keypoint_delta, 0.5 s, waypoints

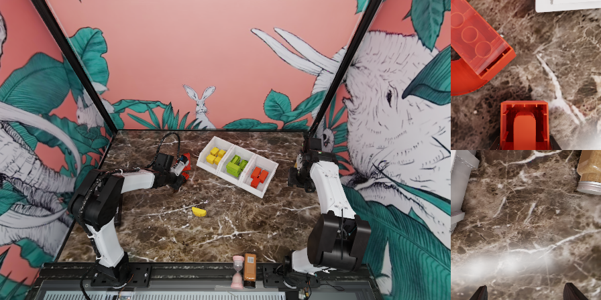R 295 724 416, 5 97 23, 98 -1 -18, 55. L -204 865 521, 31 83 46, 83 0 -56, 30. Camera 887, 1 77 63, 100 -1 0

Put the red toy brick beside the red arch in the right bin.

R500500500504500499495500501 L674426493492470550541471515
